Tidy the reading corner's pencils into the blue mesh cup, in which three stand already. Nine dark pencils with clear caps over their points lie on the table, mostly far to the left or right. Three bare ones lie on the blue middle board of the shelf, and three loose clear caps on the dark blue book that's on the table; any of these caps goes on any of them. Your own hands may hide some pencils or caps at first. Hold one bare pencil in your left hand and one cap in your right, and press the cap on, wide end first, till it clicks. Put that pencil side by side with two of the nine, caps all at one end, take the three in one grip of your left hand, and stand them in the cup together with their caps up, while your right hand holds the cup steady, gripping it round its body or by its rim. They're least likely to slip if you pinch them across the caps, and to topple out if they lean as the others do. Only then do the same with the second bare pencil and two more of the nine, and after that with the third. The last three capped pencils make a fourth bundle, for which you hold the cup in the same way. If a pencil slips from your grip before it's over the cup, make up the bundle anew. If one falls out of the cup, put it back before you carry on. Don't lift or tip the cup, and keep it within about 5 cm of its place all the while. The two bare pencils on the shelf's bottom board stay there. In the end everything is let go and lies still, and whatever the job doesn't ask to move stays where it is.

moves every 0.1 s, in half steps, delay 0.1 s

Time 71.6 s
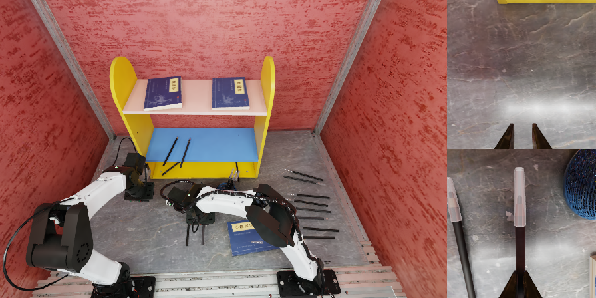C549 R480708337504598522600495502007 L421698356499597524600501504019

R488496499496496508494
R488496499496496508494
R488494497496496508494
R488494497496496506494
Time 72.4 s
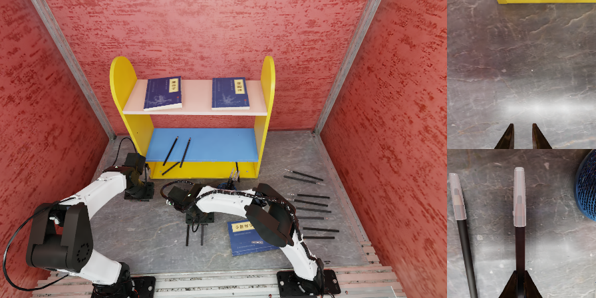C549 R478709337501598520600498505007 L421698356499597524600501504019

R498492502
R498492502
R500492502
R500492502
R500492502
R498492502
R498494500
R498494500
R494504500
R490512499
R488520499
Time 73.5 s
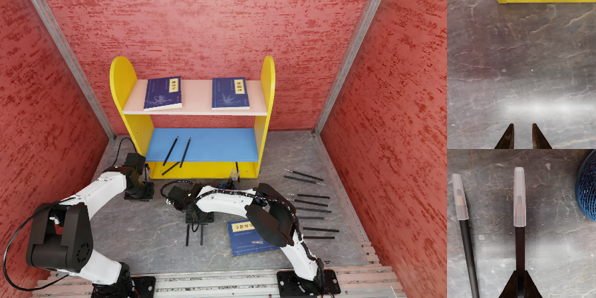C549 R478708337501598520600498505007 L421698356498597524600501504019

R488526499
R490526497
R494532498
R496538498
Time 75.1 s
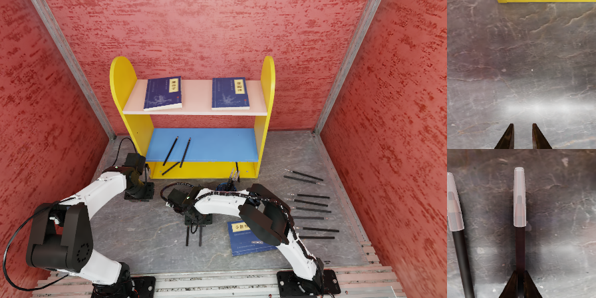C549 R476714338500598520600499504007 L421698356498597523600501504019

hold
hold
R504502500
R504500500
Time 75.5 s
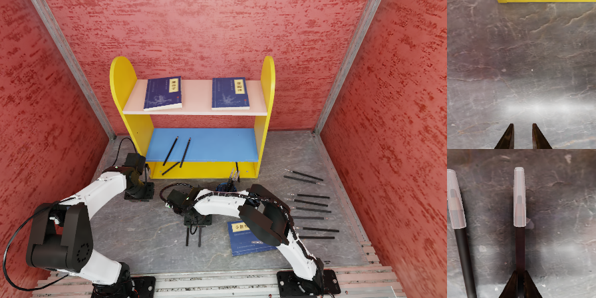C549 R476714337500598520600499504007 L421698356498597523600501504019

R504500500
R504500500
R504500500
hold
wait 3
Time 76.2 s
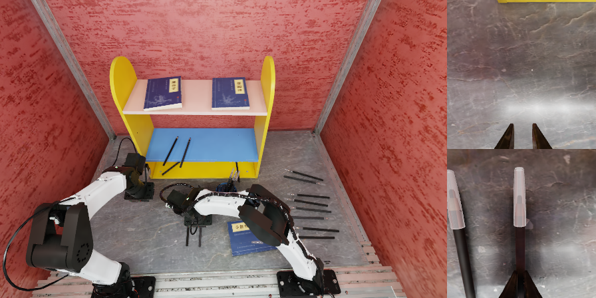C549 R476714337500598521600499504007 L421698356498597523600501504019

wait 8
R500500500498498500514
R500500500498498500513
R500500498498498500510
R496500498
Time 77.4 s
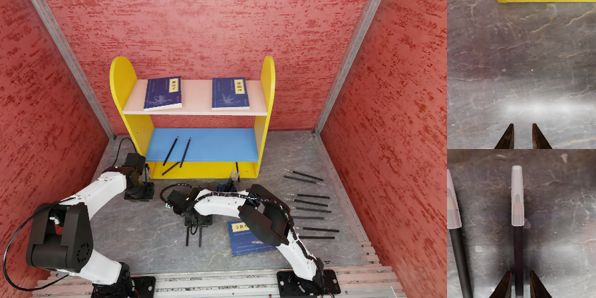C549 R477715337501598521600498504019 L421698356498597523600501504019

R496498500
R496498500
R496488500
R496480500
R496468500500502502500
R494456502
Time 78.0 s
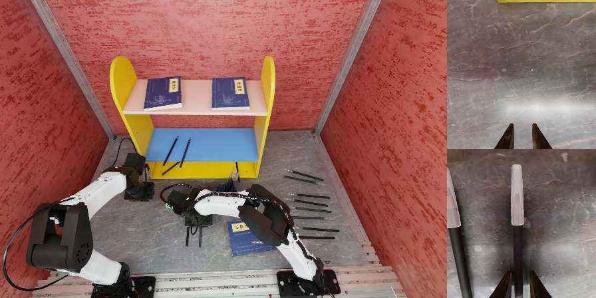C549 R477715337502598520600497504019 L421698356498597523600501504019

R494426496506514508500
R492402492507526512500
R504380466511540517500
R511366442515548519500
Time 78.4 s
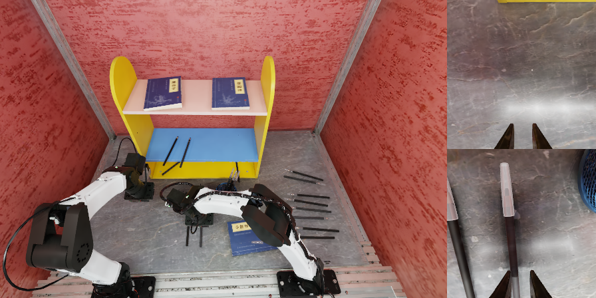C549 R478709335504598519600497499019 L421698356498597523600501504019

R535372438517554519500
R561388449517560515500
R587422484515564511500
R594442511516566509500
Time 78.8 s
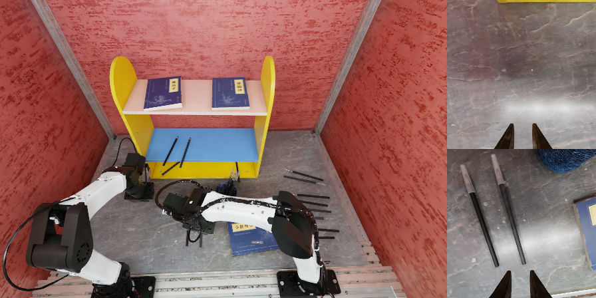C549 R480693325498597522598506481019 L421698356498597523600501504019

R594460533516562509500
R592466549515558511500
R578470550517548511500
R573472552517542511500
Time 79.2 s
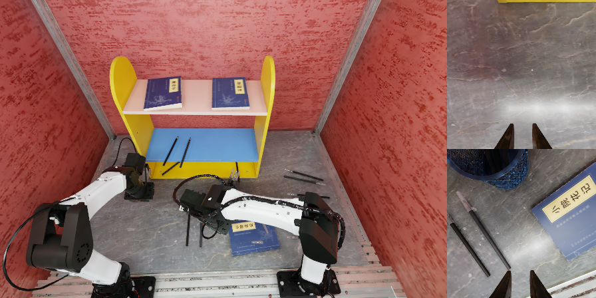C549 R496687326503597525587510452019 L421698356498597523600501504019

R571474554517540511500
R575476560517540511500
R552478549517530511500
R550478547517528511500
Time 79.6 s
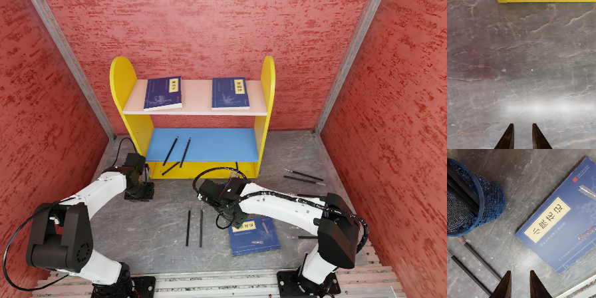C549 R509685332505596527576514437019 L421698356498597523600501504019

R555478551517530511500
R569478558516534509500
R552478549516528507500
R550478545512524505500
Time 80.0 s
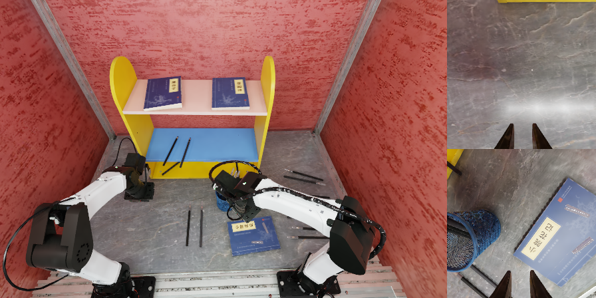C549 R517684337506596529567517428019 L421698356498597523600501504019

R558482547508522502500
R575482554506526502500
R560482541504518502500
R556482535502514502500
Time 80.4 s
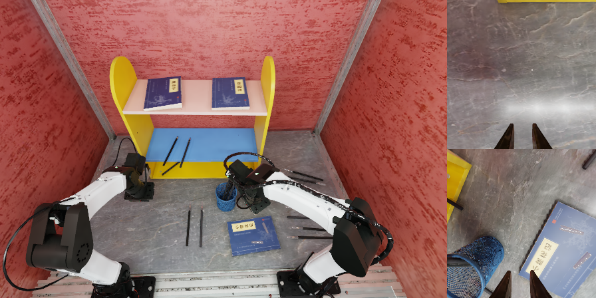C549 R528683345510595529554519418019 L421698356498597523600501504019

R560484535500514502500
R574484542498520502500
R556482533500514500500
R552484535500512502500
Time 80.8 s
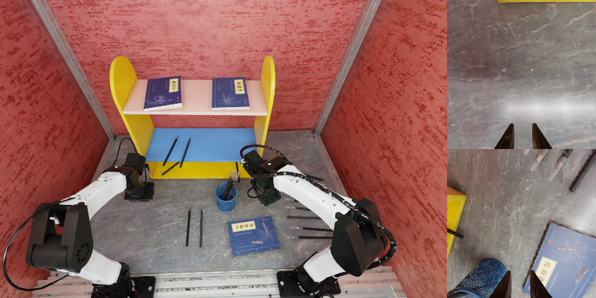C549 R539683350513596525545517412019 L421698356498597523600501504019

R554486543500514502500
R565488553500518502500
R550490545500514500500
R546498544498512500500
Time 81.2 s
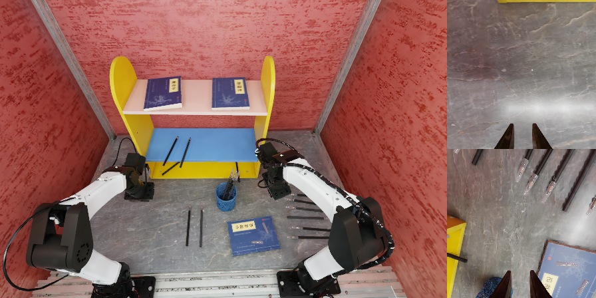C549 R550683356515597521535515408019 L421698356498597523600501504019

R552502549498516500500
R559504555498520500500
R565510559498524500500
R561514561498526500500
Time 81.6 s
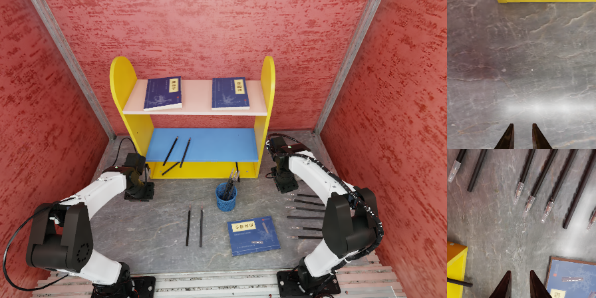C549 R559685362517597515525511404019 L421698356498597523600501504019

R553514559500524500500
R553518559500524500500
R555522561500526500500
R551520561502526500500
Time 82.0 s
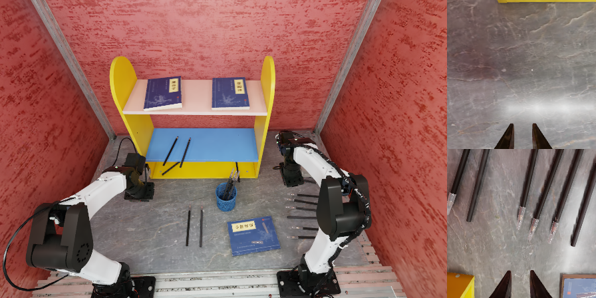C549 R568690369519598508513505401019 L421698356498597523600501504019

R553526563500528500500
R555528563500530500500
R551524561500528498500
R551526555500528498500
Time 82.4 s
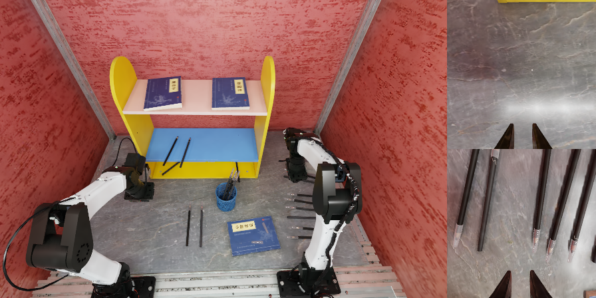C549 R576696377520598502500502400019 L421698356498597523600501504019

R546522546500526498500
R544518540498524498500
R540514532498522498500
R529508522498518498500
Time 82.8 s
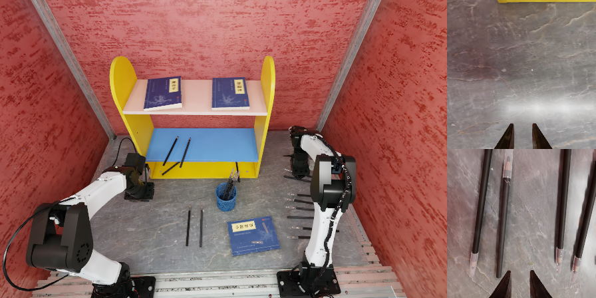C549 R583701385520598499489501401019 L421698356498597523600501504019

R523506515498514498500
R521504513498514498500
R521504513498512498500
R521506513498512498500
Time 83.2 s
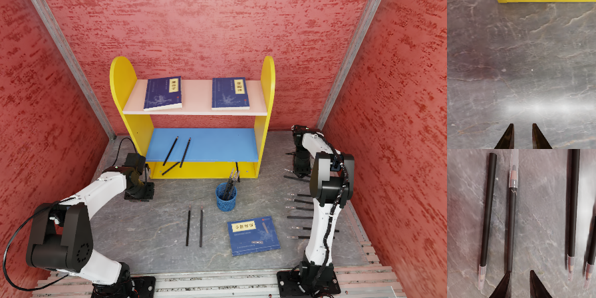C549 R586703387519598497484500401019 L421698356498597523600501504019

R521504511498512498500
R519504513498512496500
R519504511498512496500
R516502507498510496500
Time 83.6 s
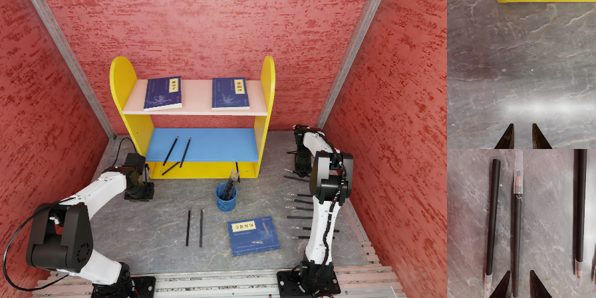C549 R588704389519598496481499402019 L421698356498597523600501504019

R514500503498508496500
R514496501500508496500
R512494503500506496500
R512494503500506496500
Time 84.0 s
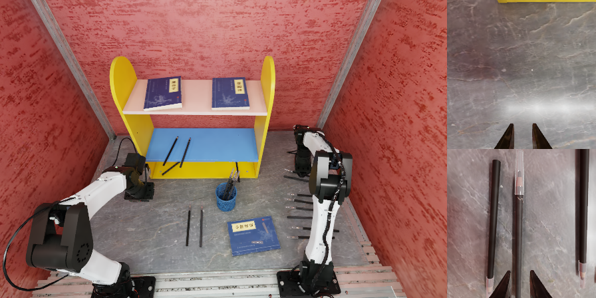C549 R588705390519598494479499402019 L421698356498597523600501504019

R512496503500506496500
R512496503
R510500499
R506500498
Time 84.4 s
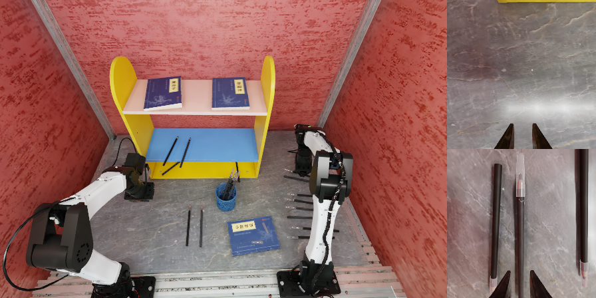C549 R589704390519598495477499403019 L421698356498597523600501504019

R504500498
hold
hold
hold
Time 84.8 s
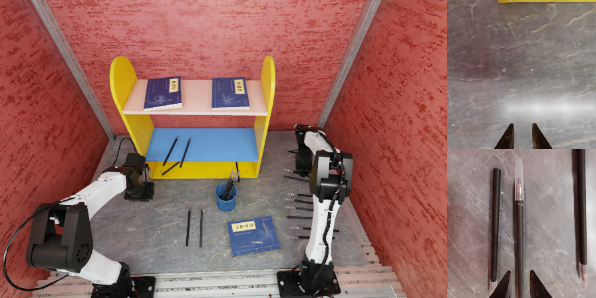C549 R590704390520598494476499403019 L421698356498597523600501504019

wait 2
R500518502
R500532502
R500538502
R500542498
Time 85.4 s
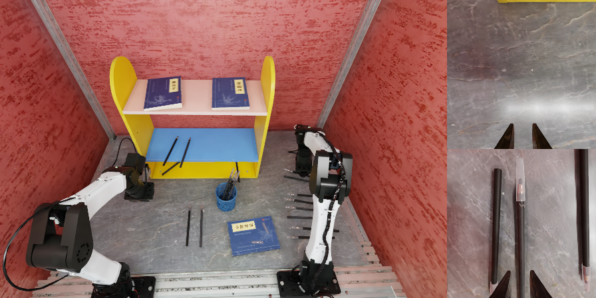C549 R590706390521598494476499403019 L421698356498597523600501504019

R498538500
R500534502
R500528502
R500526502
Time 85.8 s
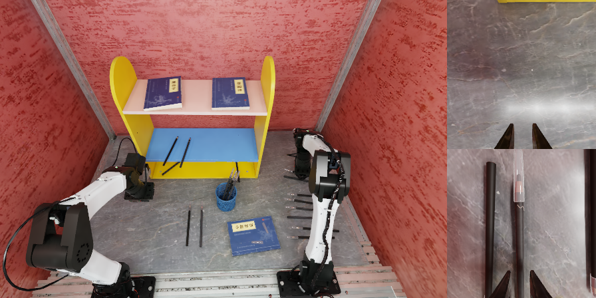C549 R590710390521598493476498403019 L421698356498597523600501504019

R498526500
R498528500
R498528498
R498522498
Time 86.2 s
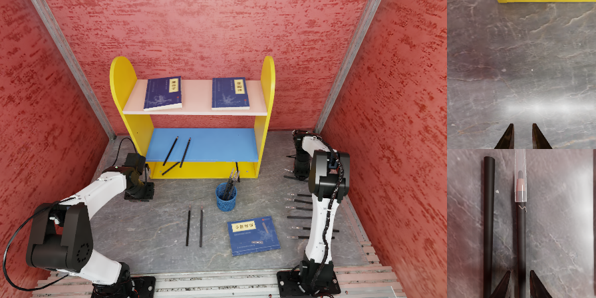C549 R590713390521598494476499403019 L421698356498597523600501504019

R498516498
R498512498
R498512498
R498510496
